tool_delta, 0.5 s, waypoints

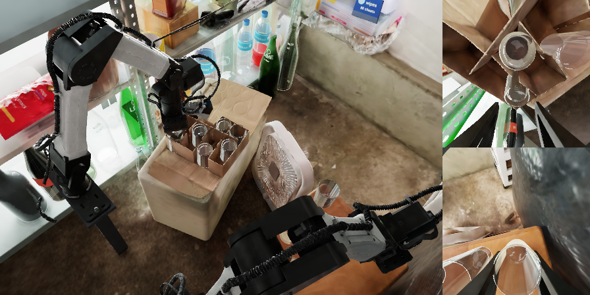R 376 795 266, 49 85 21, 38 1 -92, 50. L -135 866 650, -1 100 -1, 23 -1 -97, 57. Camera 960, 0 83 56, 100 0 0

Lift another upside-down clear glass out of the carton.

R498500501500499500457 L502499523500500500499
